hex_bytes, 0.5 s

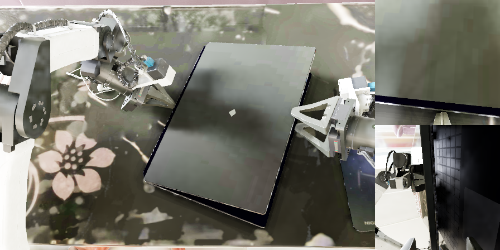R 188 594 310, -82 37 45, 33 93 -17, 47. L -59 678 399, 83 51 -24, -27 -2 -96, 0. Camera 691, -3 89 45, 100 3 0

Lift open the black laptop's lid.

7837DF8E582A9107FD9DE8487C165396374B760DC9
